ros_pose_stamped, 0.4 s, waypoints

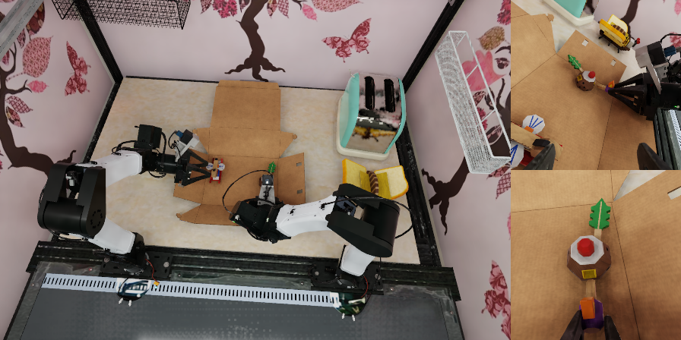R 221 -62 40, 80 -1 -60, 0 -100 2, 18. L 264 128 123, 9 -94 -33, -85 -25 46, 66. Camera -184 -35 915, 50 1 -87, 6 -100 2
right_pose: {position: {x: 0.2205, y: -0.0622, z: 0.0398}, orientation: {x: 0.893, y: 0.006, z: 0.450, w: 0.007}}
right_gripper: {position: 0.0175}
left_pose: {position: {x: 0.2644, y: 0.1276, z: 0.1235}, orientation: {x: 0.722, y: -0.376, z: 0.318, w: 0.486}}
left_gripper: {position: 0.0657}

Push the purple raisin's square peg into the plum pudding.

right_pose: {position: {x: 0.2230, y: -0.0612, z: 0.0387}, orientation: {x: 0.892, y: 0.008, z: 0.451, w: 0.004}}
right_gripper: {position: 0.0147}
left_pose: {position: {x: 0.2640, y: 0.1283, z: 0.1234}, orientation: {x: 0.721, y: -0.378, z: 0.319, w: 0.485}}
left_gripper: {position: 0.0663}
